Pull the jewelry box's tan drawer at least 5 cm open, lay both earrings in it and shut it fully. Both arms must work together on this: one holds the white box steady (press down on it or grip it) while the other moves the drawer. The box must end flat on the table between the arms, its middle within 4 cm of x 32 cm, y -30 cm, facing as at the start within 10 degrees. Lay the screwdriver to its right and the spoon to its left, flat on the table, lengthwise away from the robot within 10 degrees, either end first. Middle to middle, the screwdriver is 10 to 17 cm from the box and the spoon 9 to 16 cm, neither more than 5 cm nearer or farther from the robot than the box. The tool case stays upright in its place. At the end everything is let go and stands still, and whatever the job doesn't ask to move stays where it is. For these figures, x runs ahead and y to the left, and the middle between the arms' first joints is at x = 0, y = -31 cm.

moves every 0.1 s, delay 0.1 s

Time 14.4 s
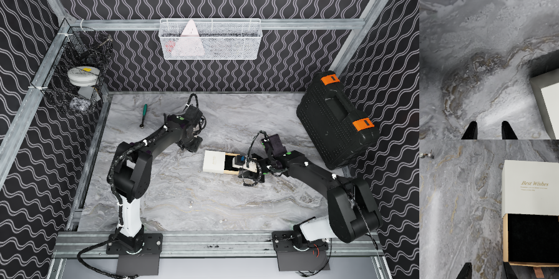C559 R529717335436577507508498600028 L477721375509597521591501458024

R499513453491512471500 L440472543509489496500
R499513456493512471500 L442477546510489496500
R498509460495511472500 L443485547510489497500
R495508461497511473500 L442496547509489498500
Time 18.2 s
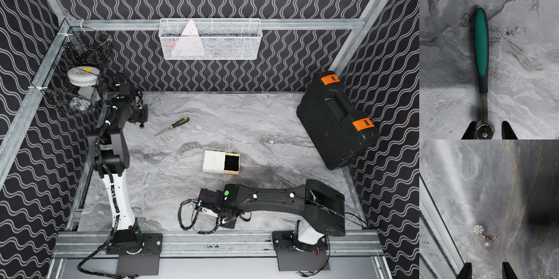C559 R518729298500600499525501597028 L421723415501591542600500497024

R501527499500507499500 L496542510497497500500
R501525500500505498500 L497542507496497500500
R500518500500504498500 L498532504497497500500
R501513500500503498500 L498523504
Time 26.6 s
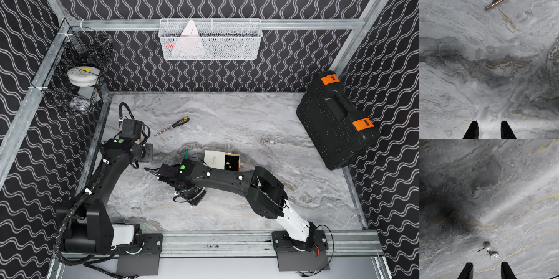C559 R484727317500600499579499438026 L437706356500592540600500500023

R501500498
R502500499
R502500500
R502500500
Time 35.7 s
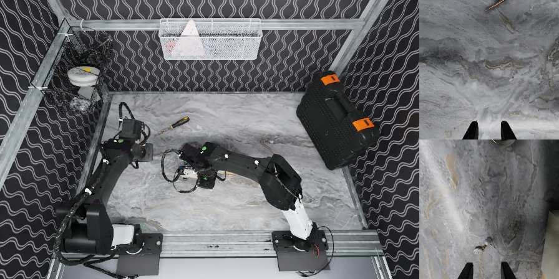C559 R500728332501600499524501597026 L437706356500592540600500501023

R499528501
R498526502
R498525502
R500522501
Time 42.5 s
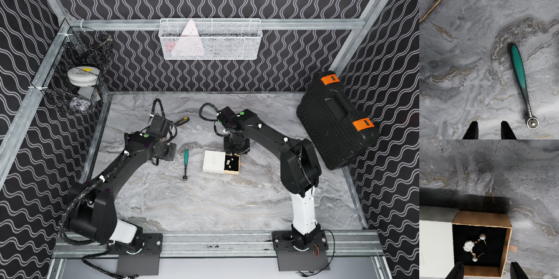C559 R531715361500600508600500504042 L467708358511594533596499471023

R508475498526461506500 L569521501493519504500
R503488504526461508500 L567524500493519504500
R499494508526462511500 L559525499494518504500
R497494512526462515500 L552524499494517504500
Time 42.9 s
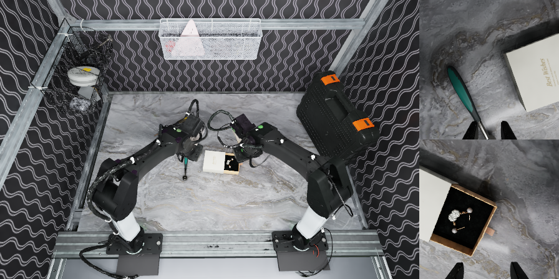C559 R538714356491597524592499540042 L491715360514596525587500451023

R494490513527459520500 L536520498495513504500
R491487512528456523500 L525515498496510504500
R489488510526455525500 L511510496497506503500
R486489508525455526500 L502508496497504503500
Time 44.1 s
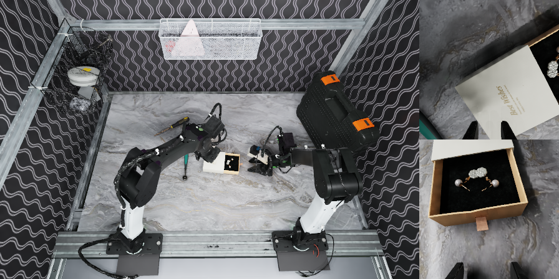C559 R545733356422562511519506598042 L501720360514597520580501440023

R489481502507492510500
R491485499503495508500
R493487500501497507500
R493487500501497507500
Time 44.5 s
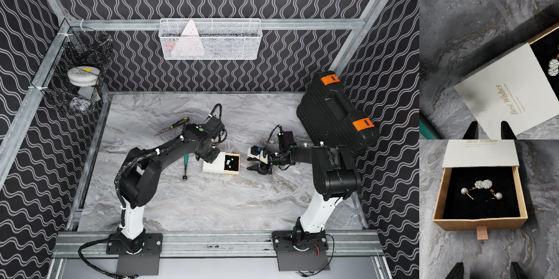C559 R544732356419558510514501599042 L501720360514597519580501440023

R494488500501498506500
R496491500500498505500
R497495500
R499497500
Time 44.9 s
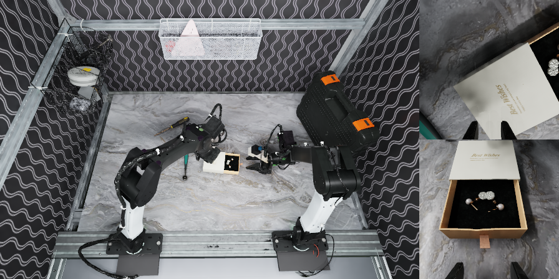C559 R542729356416554509511501599042 L501720360514597519580501440023

hold
R501502499
R501502500
R501502500
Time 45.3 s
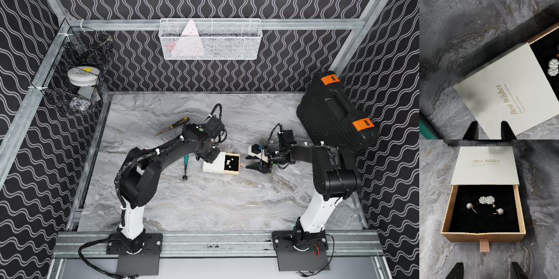C559 R542728356416553509511502599042 L501720360514597519580501440023

R501502500
R501502500
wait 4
L501509499
L503518498
L504522499
L505521502
R496503500 L504516505
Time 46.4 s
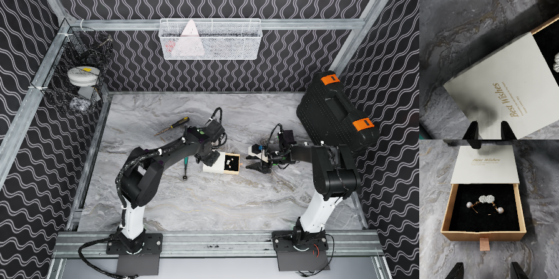C559 R542728356416553508511502599042 L501726358512598517579501439023

R493506501 L503513505502499498500
R489508501 L503509505
R487509501 L503508505
R486507500 L503508505
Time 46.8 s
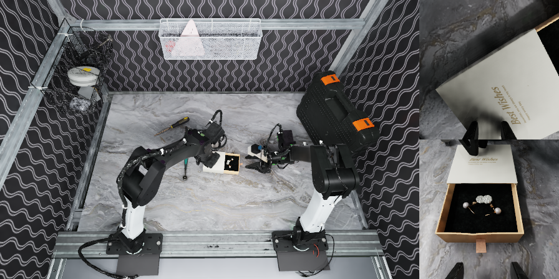C559 R540730357415553509511501599042 L501727358513598518579501439023

R487506501 L503508505
R488504501 L503508505
R487504501 L503508505
R486504500 L503508505
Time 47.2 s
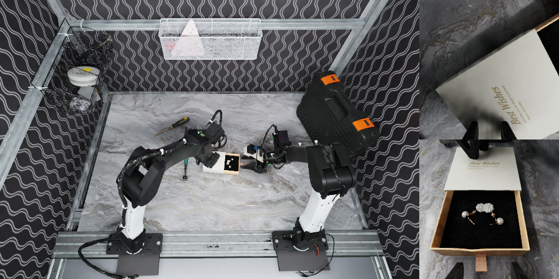C559 R537730357415553508511501599042 L501727358513598518579501439023

R485504500 L503508505
R480504501 L503508505
R474504502 L503508505
R470504503 L503508505
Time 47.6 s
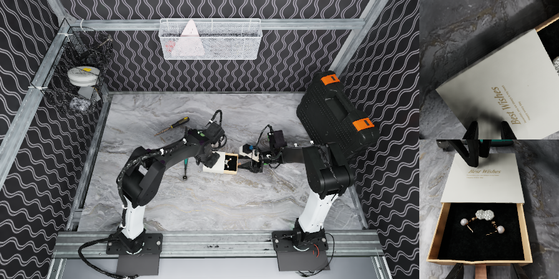C559 R531731358415553508510501599042 L501727358513598518579501439023

R468503504 L503508505
R472501506500503499500 L503508505
R476499509501504499500 L503508505
R480497511502504500500 L503508505
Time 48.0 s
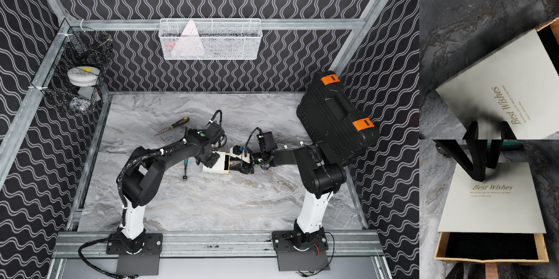C559 R523732357416554506509504599042 L501727358513598518579501439023

R482496511502503500500 L503508505
R483496511502503500500 L503508505
R483495510503502500500 L503508505
R487495509503502500500 L503508505
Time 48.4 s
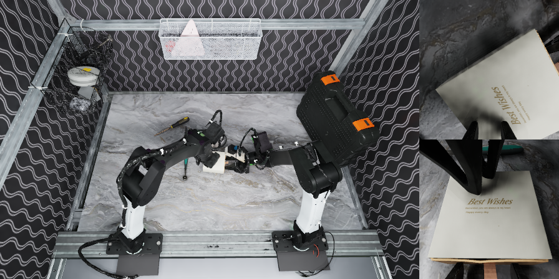C559 R519732358417555506511505599042 L501727358513598518579501439023

R490495508503502501500 L503508505
R492495507504501501500 L504505505
R494495507504501501500 L505502506
R497495507505501501500 L505495506
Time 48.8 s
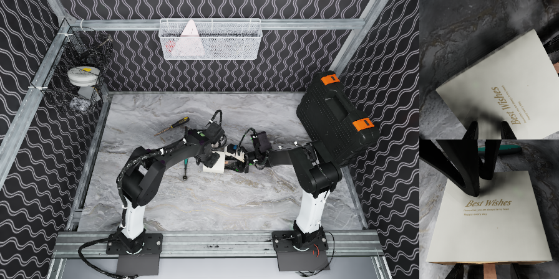C559 R519733358417555506512506599042 L501727358513598518579501439023

R499496506505501501500 L505488506
R501496506505501500500 L505482506
R503496504504500500500 L504476506
R501497503504500500500 L504480505
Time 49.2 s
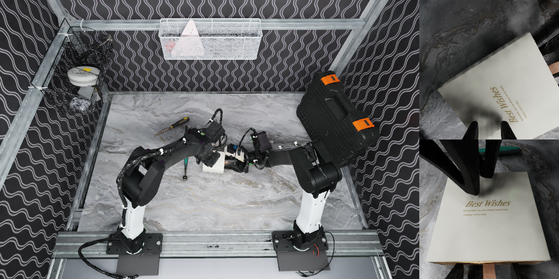C559 R519732358416555507511505599042 L501724359513597518579501439023

R501496503503500500500 L502485503
R500496503503500500500 L502489503
R500496503 L502490504
R500496503503501501500 L503489505
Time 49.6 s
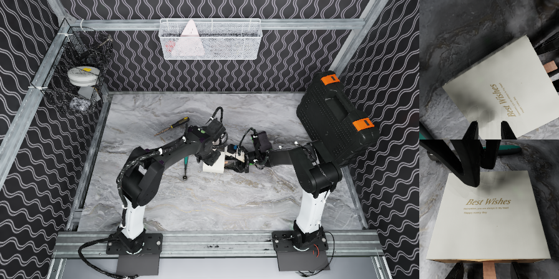C559 R519733358417555507511505599042 L501723358512598517579501439023

R500496503503501501500 L504489505502499498500
R500496503503501501500 L503490505502499498500
R500497502 L502493503
R500497501 L500496501
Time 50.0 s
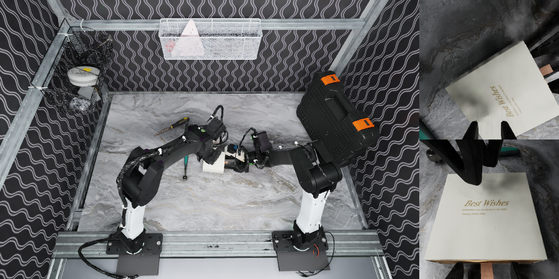C559 R519732359416554508511503599042 L502722359513597518579501439023

R500497501 L500497501
R500497501 L500497501
R500497501 L500497501
R500497501 L500497501
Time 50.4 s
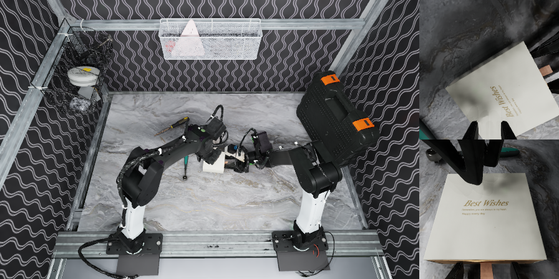C559 R519732359416554508511502599042 L502722359513597518580501440023

L500497500
hold
hold
hold
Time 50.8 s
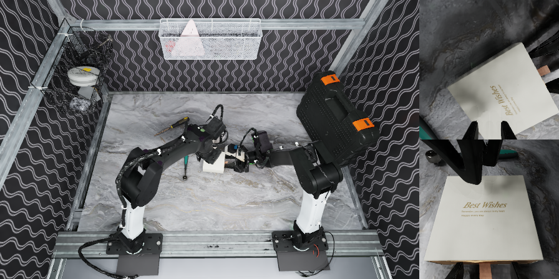C559 R519731359416554509512502599042 L502720360514597519580501440023

hold
hold
R508498498 L498494503500500500519
R517496497 L496488505501501499519
R523486496 L488481517503504497511
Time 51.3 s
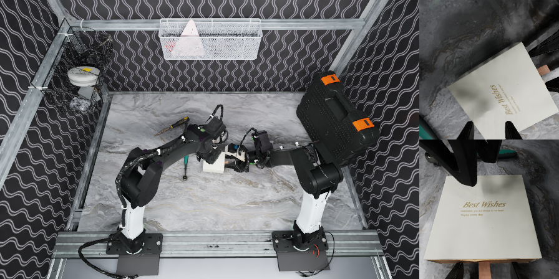C559 R521731359417554510513502599042 L502720360514597519580501439040

R523477493 L479478527505506495500
R521471481499496501500 L466480542507509493500
R521469471498495501500 L460485551509513491500
R524475455497495501500 L460493556510516489500
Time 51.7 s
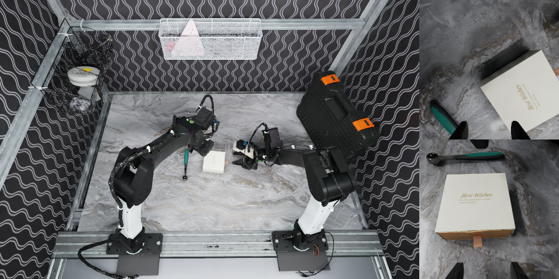C559 R529723360417555514516499599042 L494714368519596522578499438041

R527483442496495501500 L463499560512519488500
R530490433495495501500 L466504561512521487500
R531493432495495502500 L468512562512522487500
R529497435496495502500 L469523558510522487500
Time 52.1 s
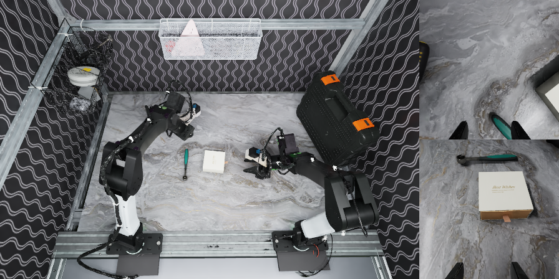C559 R541715343418555515517498599042 L476711389535589530570496429041

R527501436496494503500 L471528554509521487500
R522505439495494503500 L477529546508519487500
R520506442495493503500 L482529539507517488500
R513504451495493504500 L491525526505515490500
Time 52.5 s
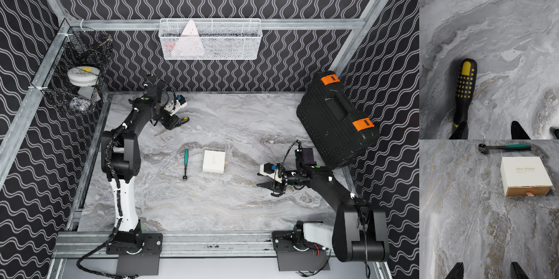C559 R551715328419556516517497598042 L464718406548582530560495420041

R507501460496493504500 L496522517504512492500
R500499471496494505500 L501517506501509494500
R496497479497495505500 L503514501500507496500
R495497486497496505500 L503513500499505497500
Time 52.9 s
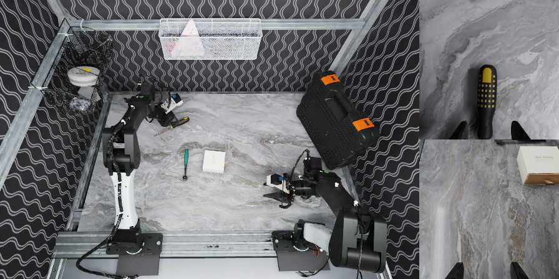C559 R554717321419557513514498599042 L463720410554579530553496416041

R494497489497497505500 L502515499498503498500
R495497491496498505500 L501517498497502498500
R495497491496498505500 L501517498497502498500
R496497492496499505500 L500515498498502498500
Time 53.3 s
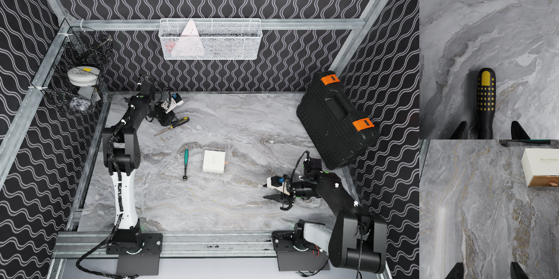C559 R554716319418555511512498599042 L463721410555578529552495415041

R497499495497499503500 L499509500
R498500497497500502500 L499502500
hold
hold
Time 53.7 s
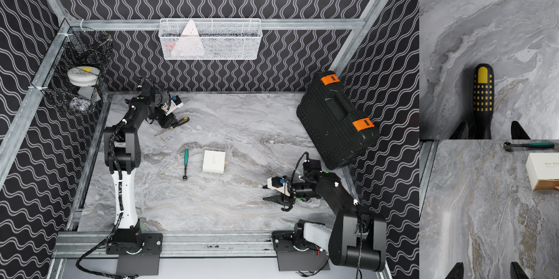C559 R553716318416553509511501599042 L463724410557578527551493414041

hold
hold
hold
hold
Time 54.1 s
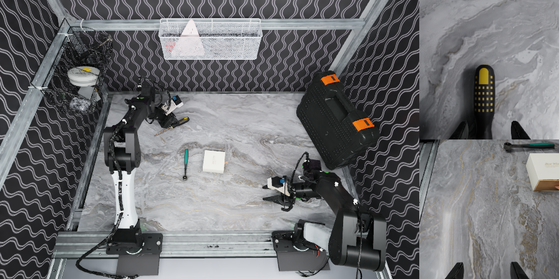C559 R553716318416553509511501599042 L463724410557577528551494414041

hold
hold
hold
hold
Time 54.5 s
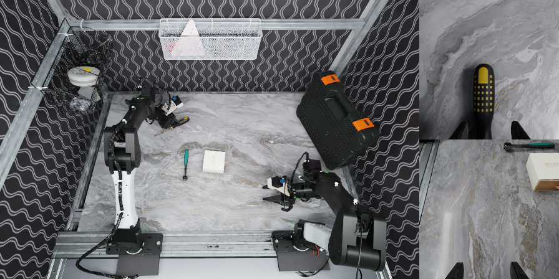C559 R553716318416553509511502599042 L463724410557577528551493414041

hold
L502507504
L503516507
L507524509
L511532509
L511530508
L511523508
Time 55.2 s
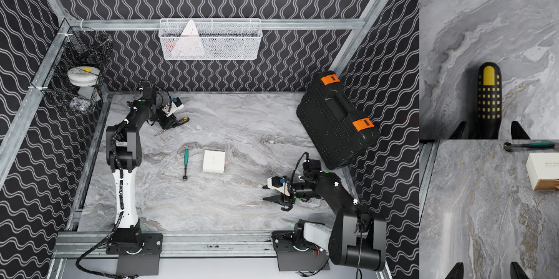C559 R553716318416553509512502599042 L464731412557577528551493414041

L509513506
L506508505
L504506504500500501494
L503506503499500501494
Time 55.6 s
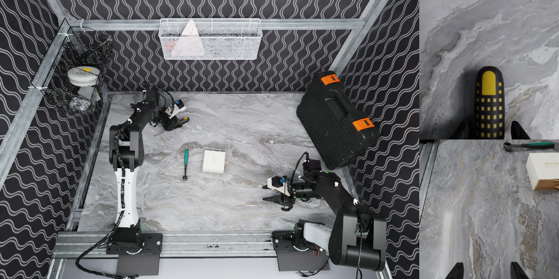C559 R553716318416553509512502599042 L465733413557577528550494414039

L503506503499500501495
L503506503
L502505501499500501464
L501503500499500501464
